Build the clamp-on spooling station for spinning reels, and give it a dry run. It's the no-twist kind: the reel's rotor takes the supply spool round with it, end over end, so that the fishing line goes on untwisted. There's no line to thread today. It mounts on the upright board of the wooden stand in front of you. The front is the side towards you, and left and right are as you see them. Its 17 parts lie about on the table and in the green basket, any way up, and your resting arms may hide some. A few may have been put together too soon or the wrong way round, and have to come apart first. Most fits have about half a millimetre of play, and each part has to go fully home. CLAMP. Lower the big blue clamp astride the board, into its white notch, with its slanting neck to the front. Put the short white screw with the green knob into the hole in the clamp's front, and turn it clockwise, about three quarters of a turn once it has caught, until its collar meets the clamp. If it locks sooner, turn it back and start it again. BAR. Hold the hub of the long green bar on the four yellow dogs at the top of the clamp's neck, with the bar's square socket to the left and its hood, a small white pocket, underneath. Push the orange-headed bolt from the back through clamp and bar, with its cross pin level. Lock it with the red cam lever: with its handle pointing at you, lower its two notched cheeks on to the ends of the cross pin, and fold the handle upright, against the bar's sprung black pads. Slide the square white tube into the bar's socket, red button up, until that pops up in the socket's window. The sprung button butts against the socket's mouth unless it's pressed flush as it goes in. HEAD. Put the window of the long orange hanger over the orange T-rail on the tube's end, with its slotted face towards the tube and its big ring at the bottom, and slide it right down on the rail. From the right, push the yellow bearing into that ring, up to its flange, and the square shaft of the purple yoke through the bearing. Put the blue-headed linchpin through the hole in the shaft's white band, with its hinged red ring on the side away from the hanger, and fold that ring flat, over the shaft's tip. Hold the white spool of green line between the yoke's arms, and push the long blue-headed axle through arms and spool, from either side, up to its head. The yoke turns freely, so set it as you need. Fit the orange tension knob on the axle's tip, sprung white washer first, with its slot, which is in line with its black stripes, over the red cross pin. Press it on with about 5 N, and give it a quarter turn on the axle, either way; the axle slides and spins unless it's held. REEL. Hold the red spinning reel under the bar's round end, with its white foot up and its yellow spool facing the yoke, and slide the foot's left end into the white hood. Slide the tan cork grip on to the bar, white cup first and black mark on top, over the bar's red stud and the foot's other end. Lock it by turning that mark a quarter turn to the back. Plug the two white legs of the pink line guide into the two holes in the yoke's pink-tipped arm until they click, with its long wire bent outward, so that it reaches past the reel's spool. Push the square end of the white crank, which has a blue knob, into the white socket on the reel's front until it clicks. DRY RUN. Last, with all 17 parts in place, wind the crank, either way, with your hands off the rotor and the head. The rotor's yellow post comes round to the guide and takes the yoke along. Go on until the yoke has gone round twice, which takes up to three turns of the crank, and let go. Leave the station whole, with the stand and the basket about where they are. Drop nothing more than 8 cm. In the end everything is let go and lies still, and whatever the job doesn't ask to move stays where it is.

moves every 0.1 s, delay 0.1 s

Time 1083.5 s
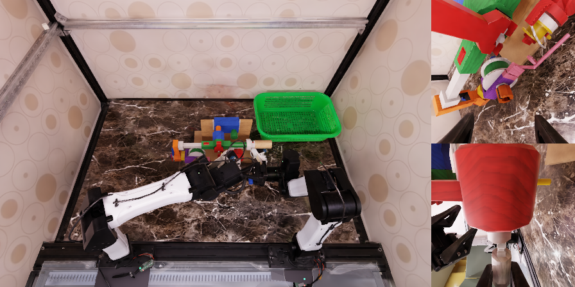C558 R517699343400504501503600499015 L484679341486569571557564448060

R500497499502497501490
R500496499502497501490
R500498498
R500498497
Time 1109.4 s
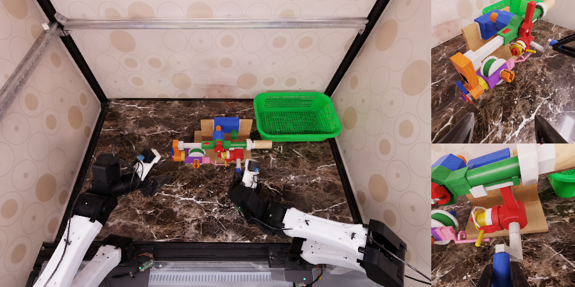C558 R518689340483541590595530505016 L454673335570545556563499422060

R521501503503499503500
R515504504504499504500
R513506505505500505500
R508511506505501505500
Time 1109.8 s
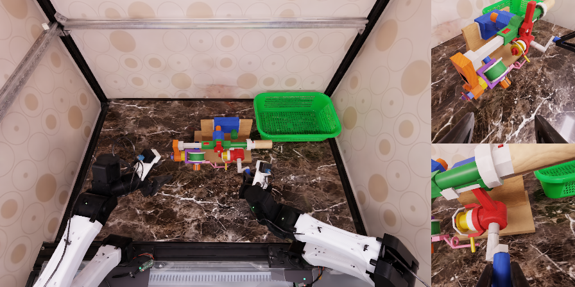C558 R526692340483540590595531505016 L454673335570545556563499422060

R505514506504502505500
R498516505504502505500
R493518504503503505500
R488521502502503503500
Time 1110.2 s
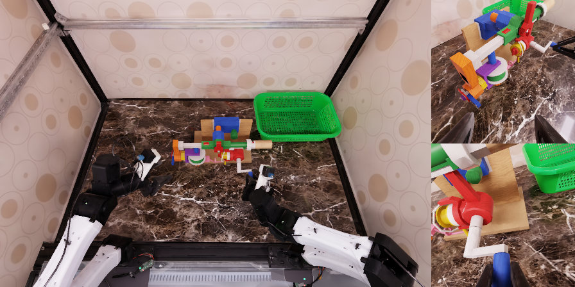C558 R529700341484538591595532504016 L454673335570545556563499422060

R486520501501503502500
R479513501501503502500
R473508502501503502500
R471505500500502499500
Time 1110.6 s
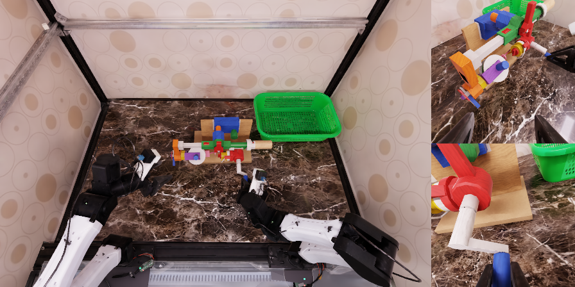C558 R524708341485540590596529503016 L454673335570545556563499422060

R471504499498502497500
R472497497498501497500
R471492496498500498500
R473482496
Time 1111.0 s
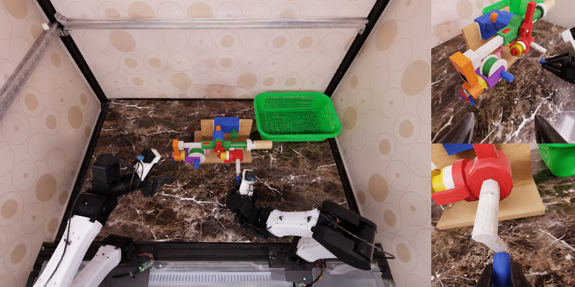C558 R517710341488542590597525501016 L454673335570545556563499422060

R476475497500500500500
R483469498
R487464498502500501500
R496460500502500502500
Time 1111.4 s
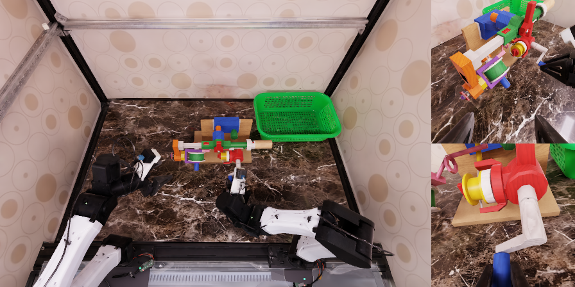C558 R510705340486544589597524503016 L454673335570545556563499422060

R501459501502501502500
R507460502502500503500
R512464502
R520477501
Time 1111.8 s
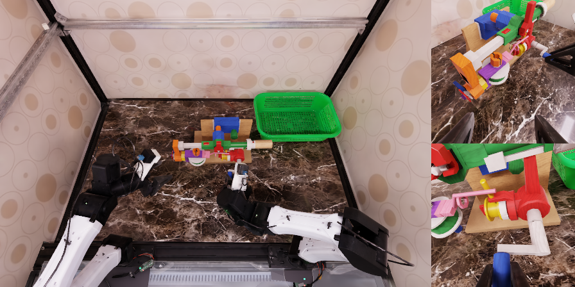C558 R510695339483543589596527505016 L454673335570545556563499422060

R524486500500499499500
R526492501500499499500
R526496500501498500500
R523500502502499501500
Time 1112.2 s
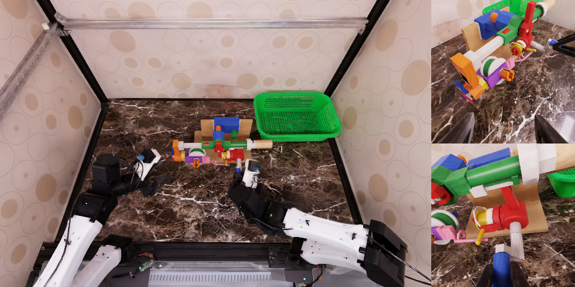C558 R518689340482541589595530505016 L454673335570545556563499422060

R521502503503499503500
R516505504504500504500
R513507505505500505500
R507512506505501505500
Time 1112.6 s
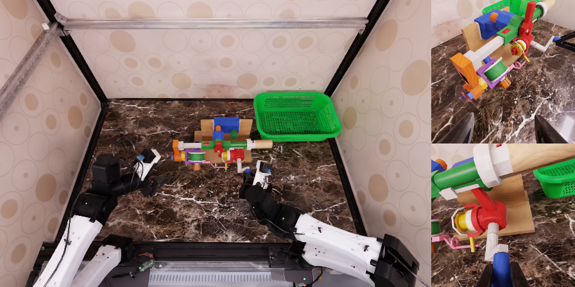C558 R526692340483540590595531505016 L454673335570545556563499422060

R504515506505501505500
R497516505504502505500
R492518503503503505500
R487519502502503503500
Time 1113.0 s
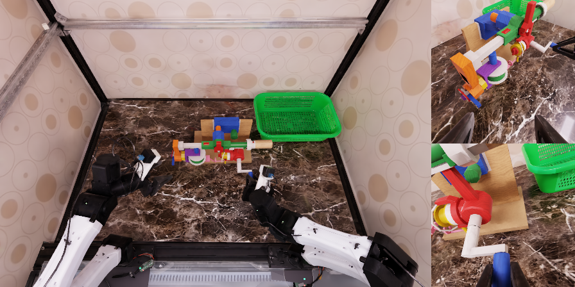C558 R529701341484538591595532503016 L454673335570545556563499422060

R484519501501503502500
R478513501501503502500
R472508502500502502500
R471504501499502499500
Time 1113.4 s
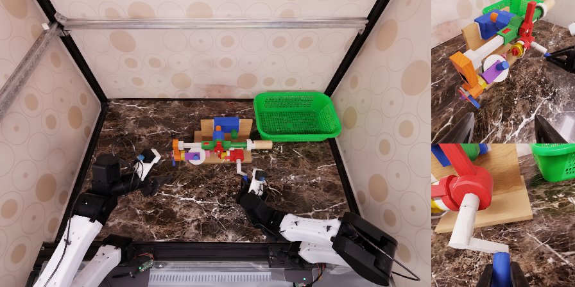C558 R524709341485540590596529503016 L454673335570545556563499422060

R472503499498502497500
R472496497498501497500
R471491496
R474482496499499499500
